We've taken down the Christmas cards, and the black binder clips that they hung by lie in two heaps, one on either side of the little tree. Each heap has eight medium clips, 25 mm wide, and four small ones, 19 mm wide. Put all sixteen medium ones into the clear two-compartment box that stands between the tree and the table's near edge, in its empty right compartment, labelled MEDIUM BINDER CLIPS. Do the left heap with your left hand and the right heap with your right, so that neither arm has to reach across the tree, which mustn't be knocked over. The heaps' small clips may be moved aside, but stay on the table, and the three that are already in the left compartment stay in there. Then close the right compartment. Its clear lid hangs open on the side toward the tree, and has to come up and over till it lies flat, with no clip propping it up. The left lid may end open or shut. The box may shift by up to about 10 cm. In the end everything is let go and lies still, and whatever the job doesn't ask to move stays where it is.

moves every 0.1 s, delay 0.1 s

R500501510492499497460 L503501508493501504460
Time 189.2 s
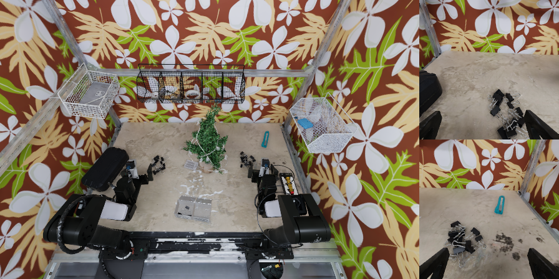C550 R566694371516521596598489486091 L413693367494517598600501506091

R499502521485498495460 L505501516486502508460
R497500530479497493476 L507500523481503511466
R497505530475496492495 L508504523477505514486
R496518524469495491500 L507518518472505515493
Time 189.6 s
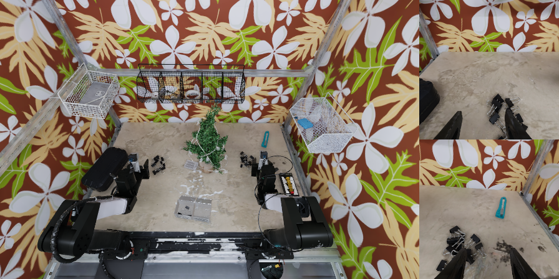C550 R565691379516528595598484489049 L415690374495525597600506504042

R495525520467494491500 L506524514469506516500
R493529518465493491500 L507525513469507516500
R491529516466492492500 L506525512469508515500
R490527514467491492500 L506525510470510515500
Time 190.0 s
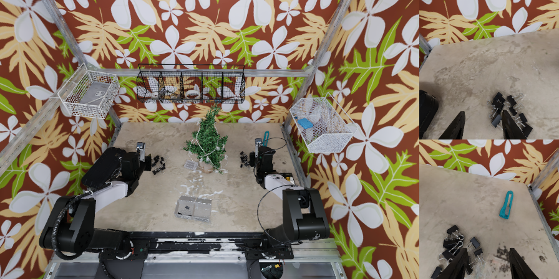C550 R564692389515550585597474499048 L417691382495546589598519496038

R489525513467491493500 L506523509470511514500
R486524511468490494500 L507522508471512513500
R484523509468489494500 L507521507471512512500
R483524504468488495500 L506521504471513511500
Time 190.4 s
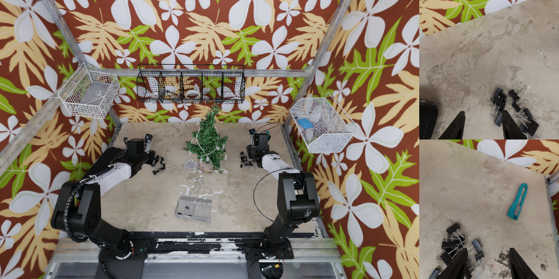C550 R561695398513570570594470513048 L419694389495566575594528482038

R483525502468487495500 L506521502471514510500
R483525498468487496500 L506521500472515509500
R483524496468486497500 L505521498471515508500
R483524493468486498500 L505521495471516508500
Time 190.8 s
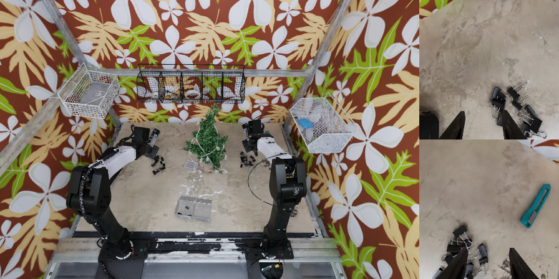C550 R557699405509585552591471531048 L421697394496582558588530464038

R483524490468486498500 L505521494471516507500
R483525485467485499500 L503522490471517506500
R483525481467485500500 L502522488471516504500
R487521477473489500500 L500518485477512503500
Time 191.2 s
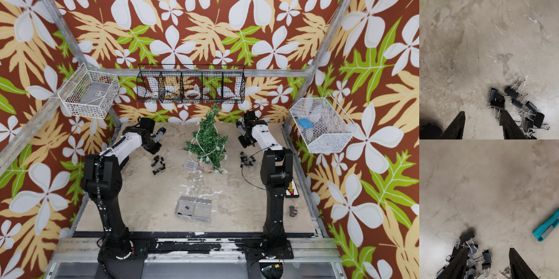C550 R552704410505595532585479548048 L423701398497592538580526445038

R489519473477490501500 L499516483479511502500
R490517473480490501500 L498514483480510501500
R490514480483490502500 L498512489481510501500
R491514484486492502500 L497512488484508500500
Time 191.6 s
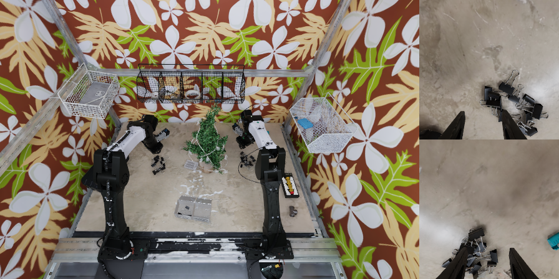C550 R550707408503599517581488558048 L424704398498597523573518434038

R493512482488494501500 L497513485483508500500
R494509482490496501500 L497513484482508500500
R495506486492497501500 L497513487482509499500
R495505488493497501500 L497514486483508499500
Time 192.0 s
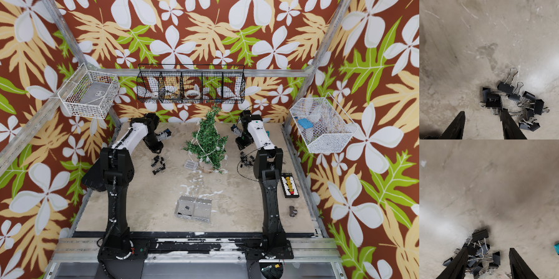C550 R549709407501599511578492562048 L424707399498599513567511427038

R495505490494498500500 L497511482485506499500
R496507490494498500500 L497507482488504499500
R496507491495498500500 L498504485491502499500
R498505493496499500500 L498503489493501499500
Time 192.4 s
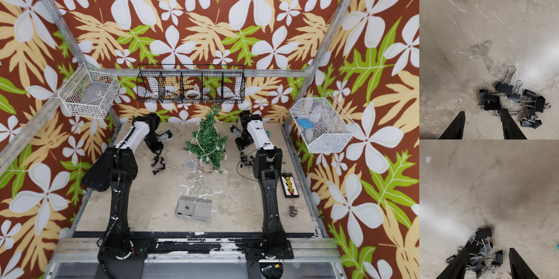C550 R548710406501600508577494563048 L423709398498600505563505423038

R499501497 L498504490494501499500
L498505490494501499500
L498505492495500499500
L498504495497500499500
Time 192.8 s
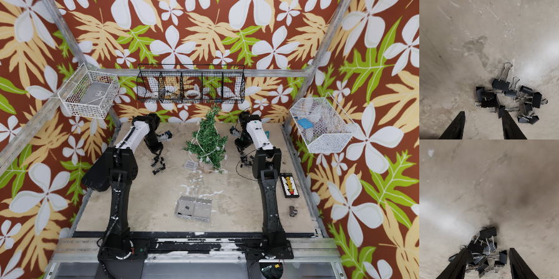C550 R548711404501600505577496564048 L423709396499600502563502422038

L499501498
hold
hold
hold
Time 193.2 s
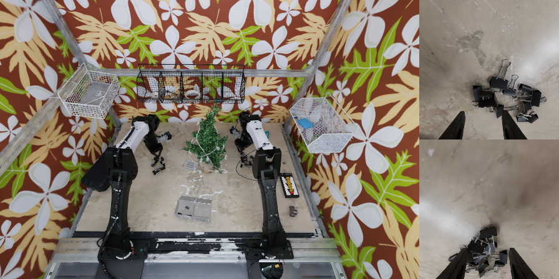C550 R548711404501600505577496564048 L423710395500600499563500422038

hold
R499507501 L501499493500492500500
R497515501499499500500 L502500485500483500500
R498523501497499500500 L503499479501476501500
R498528500496500500500 L504489481505472501500
R500528499497500500500 L506481487509470501500
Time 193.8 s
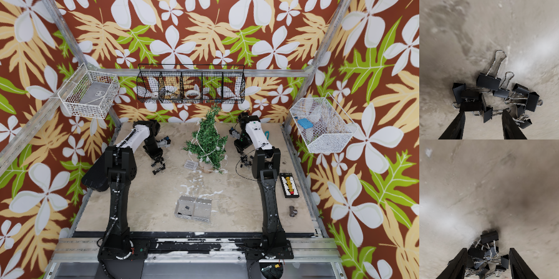C550 R547714404501600503577497564048 L422715388499600491573495431038

R500522500 L506481489509469501500
R500512501 L507486488508469501500
R500504503 L508490486507468501500
R500499504 L507491484506468501500
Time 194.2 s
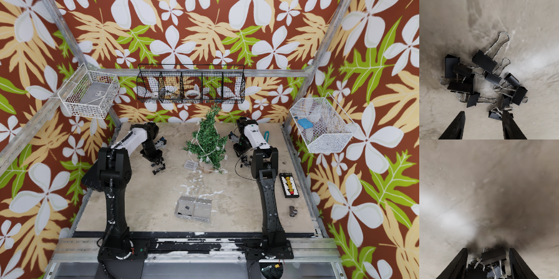C550 R547721403502600499577499564048 L423713381499600494589498454038

R500499503 L507489484507468501500
R500499503 L506488489507468501500
R500499503 L505489492507468501500
R500499503 L505491494506469500500
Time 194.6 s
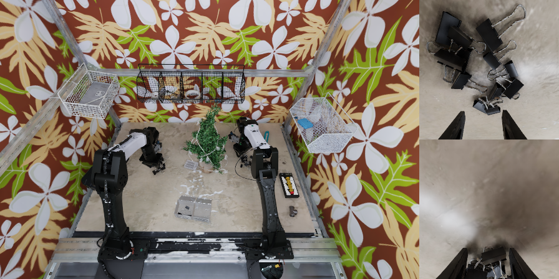C550 R547721403502600500577499564048 L424713374499600494598500482038

R500499502 L505494492505471500500
R500500502 L505497494505479501500
L505499497506487501500
L504500499506493501500
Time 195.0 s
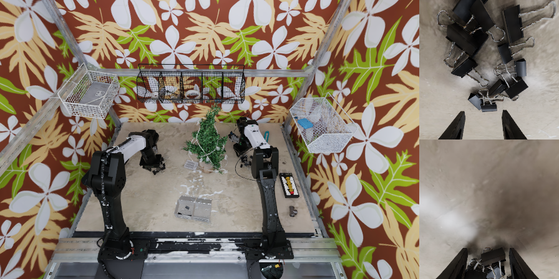C550 R547721403501600501577498564048 L425715371499600494600501505038

L503499501506495501500
L502497503506497501500
L502497504506498501500
L502499503505498501500
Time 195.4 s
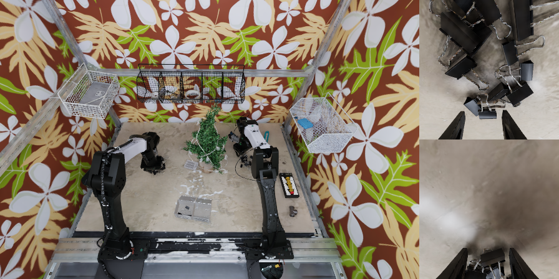C550 R547721403501600501577498564048 L425718370500600495600501509038

L502499502505498501500
L502497502505499501500
L501497502504499501500
L501494502504499501500
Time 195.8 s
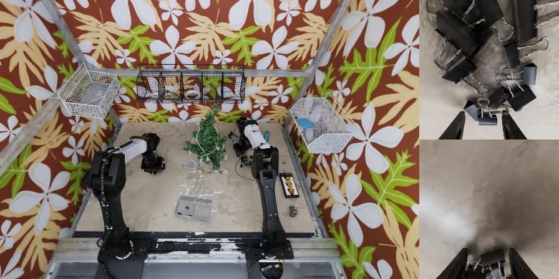C550 R547721403501600501577498564048 L425719370500600495600501510038

L502493502504499501500
L502493502504499501500
L501493502504499501500
L501493502503499501500
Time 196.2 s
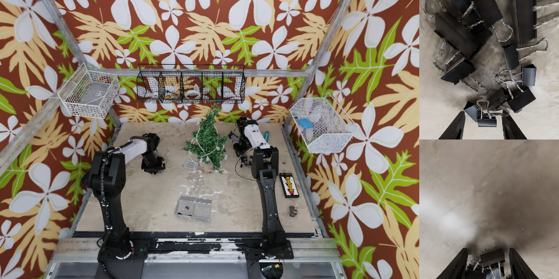C550 R547721403501600501577498564048 L426719370500600496600501510038

L500494502
L500496501
hold
hold
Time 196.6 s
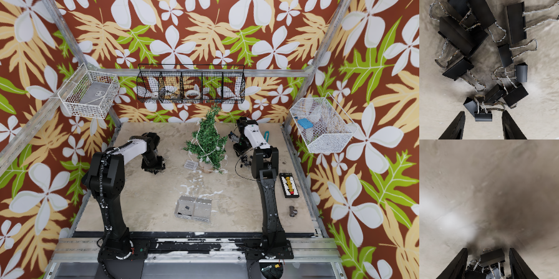C550 R547721403501600501577498564048 L426718370500600499599500511038

hold
hold
hold
hold
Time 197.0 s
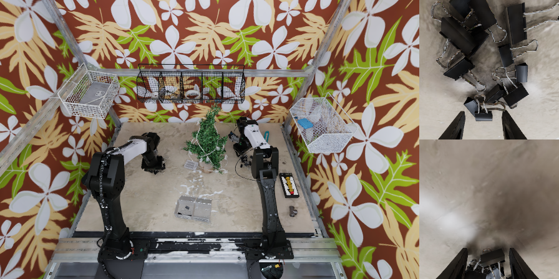C550 R547721403501600501577498564048 L426718370500600499599501511038

hold
R500499500499500500464 L500501499500500500470
R500499500499500500464 L500501499500500500470
R500499500499500500481 L500500500500500500485
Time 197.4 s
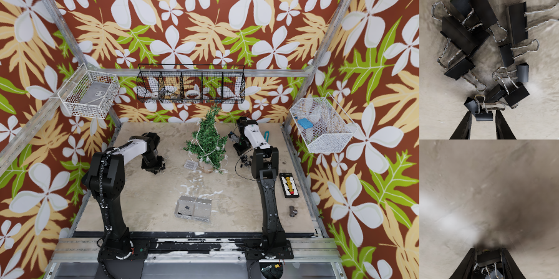C550 R547721404501600502577498564028 L426718370499600499599501511022

R501502498498500499486 L500500501500500500489
R501504496497500499486 L500500501500500500489
R502504496497500499486 L500500501500500500489
R503493496 L500492498
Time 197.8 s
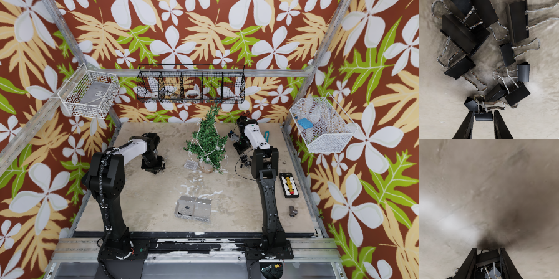C550 R547720404501600502577498564026 L426718370499600499599501511020

R504481496 L500483495
R507468492501502500490 L503480486
R511461486501505501490 L507479478
R510462485501505501490 L508486477
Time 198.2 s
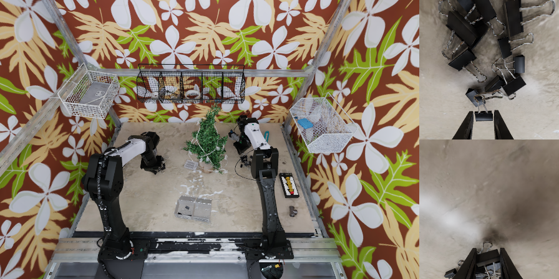C550 R547718403501600500577500564026 L427714368499600500599501511020

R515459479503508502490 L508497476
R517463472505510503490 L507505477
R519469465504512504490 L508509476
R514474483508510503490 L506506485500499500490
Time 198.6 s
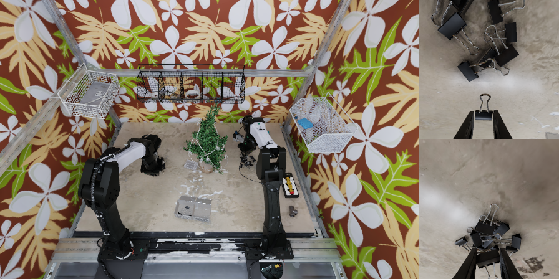C550 R552711392500600495580503559026 L430712360499600498600501510013

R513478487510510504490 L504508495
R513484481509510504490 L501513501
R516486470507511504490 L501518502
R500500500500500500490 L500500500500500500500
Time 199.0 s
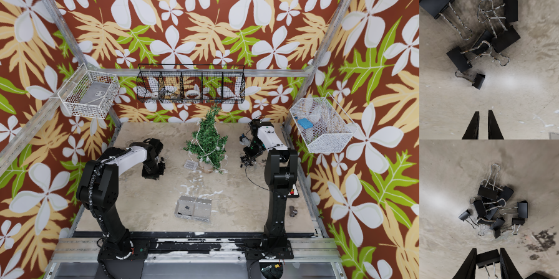C550 R557708382497600496586505552026 L431714357499600499600501510007

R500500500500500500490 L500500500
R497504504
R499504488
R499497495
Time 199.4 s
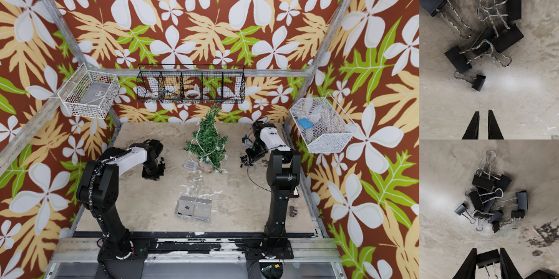C550 R559709381496600495587506549026 L431715357499600499599501510007

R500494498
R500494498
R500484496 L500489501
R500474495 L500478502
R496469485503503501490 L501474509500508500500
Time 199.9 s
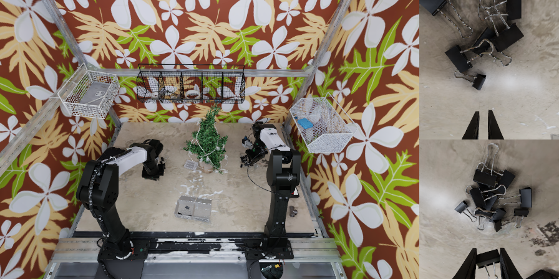C550 R559709380496600494587507549026 L431714357499600498599501510007

R492468477503505502490 L502474515500516500500
R488473469504508503490 L502484520499522500520
R485481466503510504490 L501496523497526501520
R483489466503512504490 L501509523495527502511
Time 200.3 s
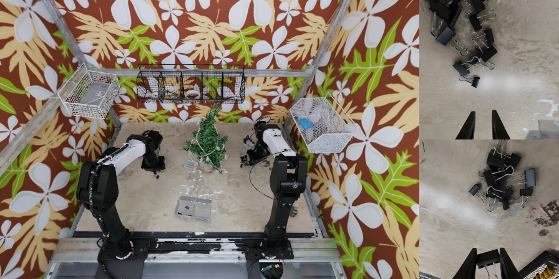C550 R558700372495600496589507546026 L433704364500600504600500497020

R483493471504513504490 L501514523494528502500
R481495474506514505490 L500512525495528502500
R480495476507514505490 L499509527496528501500
R479495476507514505490 L498509528496528501500
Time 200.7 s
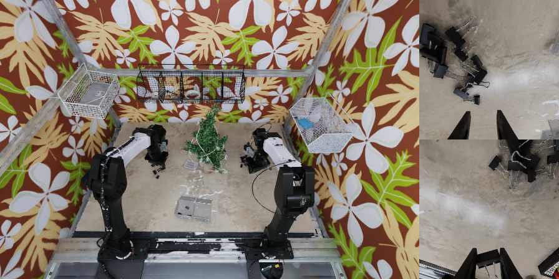C550 R553699359491600497593509536026 L435705374500600503596501471026

R478495477507514505490 L497510526496528501500
R477496478507515505490 L498511526495528501500
R476496479507515505490 L498512525495528501500
R475496480507515505490 L498513525495528501500
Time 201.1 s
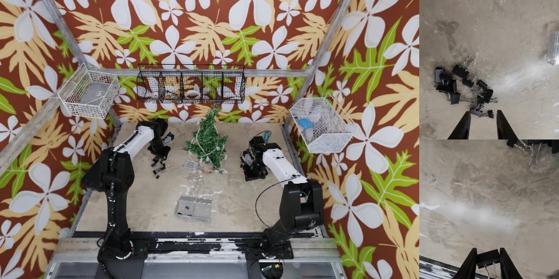C550 R547698348488599502596511526026 L436704385500600504585502448026

R474496480507516505490 L497514524494528502500
R474497480507516505490 L497520520494528502500
R473497481507517505490 L497526517494528502500
R473498481506517504490 L495526504493521501500
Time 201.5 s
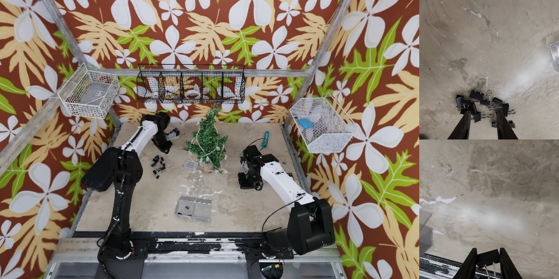C550 R539698338485599507598514516026 L437704396500600506568504427026

R473498483507518504490 L494521499493513501500
R474498483507518503490 L494515496494507500500
R475498483507519503490 L495513498496504500500
R475497485508520503490 L495515499496502500500
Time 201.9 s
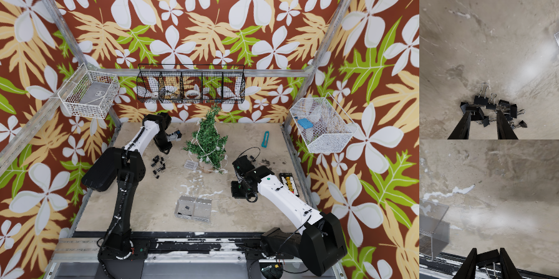C550 R529698329482598512598517507026 L436707397499600503558503419026

R475498486508520503490 L495515499496501500500
R474498487508521503490 L496514499496500500500
R473498488508521503490 L498510499
R472498490509522503490 L501503500
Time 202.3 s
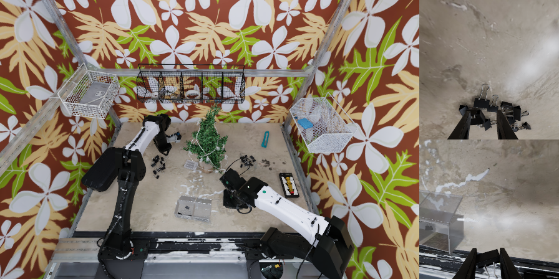C550 R520698319483597517598518497026 L435710396498600500557501418026

R470497492509522503490 L502497501
R469498496509522503490 L502497501
R466496500509521504490 L502498500
R460492509510518505490 L502500499
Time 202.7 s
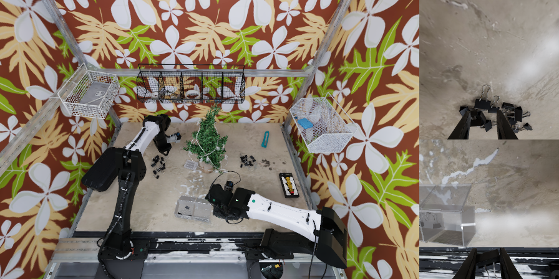C550 R512699312487597522597517486026 L435710397498600500557501418026

R456490515509514506490
R468491516508511505490
R471494517507508505490
R474495517506506504490
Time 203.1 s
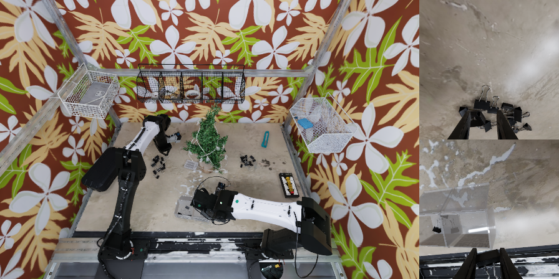C550 R501699313488596527595519476026 L435710397499600500557500418026

R472497517506504503490
R478496514506503503490
R481497513506502503490
R483497513506502503490
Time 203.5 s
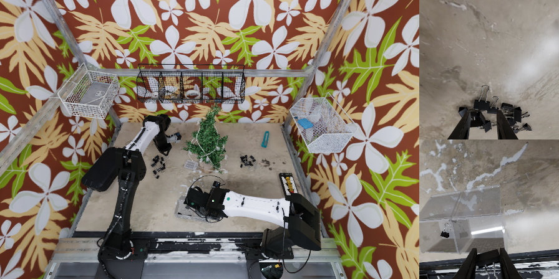C550 R496700315488595528595519474026 L435711396499600499557500418026

R482498514505502503490
R483498514505502503490
R484497514505502503490
R484497513505502503490
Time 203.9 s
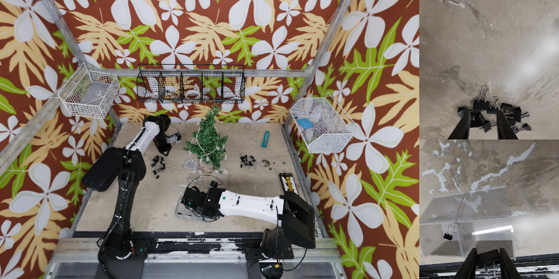C550 R493702316488595528595519474026 L435711396499600499557500418026

R484497513505502503490
R486497513505502503490
R489496512505502503490
R491495511505502503490
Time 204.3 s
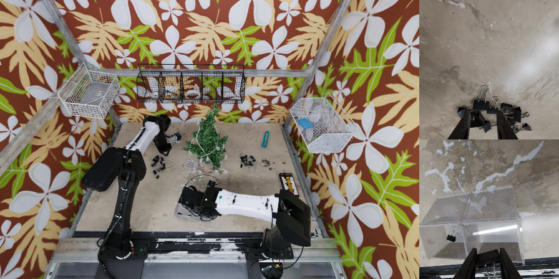C550 R491703317488595528595520474026 L435711396499600499557500418026

R491494510505502503490
R492494510505502502490
R492494510505502502490
R494495509504501502490
